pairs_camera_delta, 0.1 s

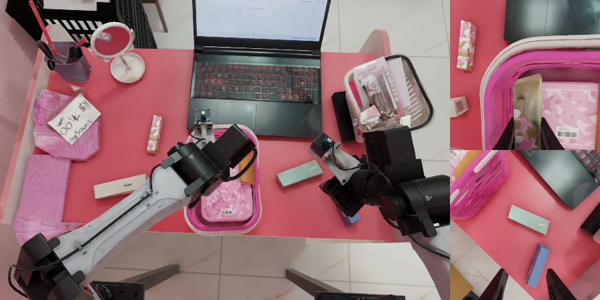R 219 62 664, -23 0 97, 72 -67 17, 44. L -47 24 747, -7 -10 99, 100 -1 7, 26. Camera 844, -3 -28 -96

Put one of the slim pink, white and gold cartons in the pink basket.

R: position x=+0 y=+0 z=+0 rotation rx=+0.0 ry=+0.0 rz=-0.1 grip=+1 | L: position x=-1 y=+0 z=+7 rotation rx=+0.3 ry=+0.8 rz=+0.5 grip=-5
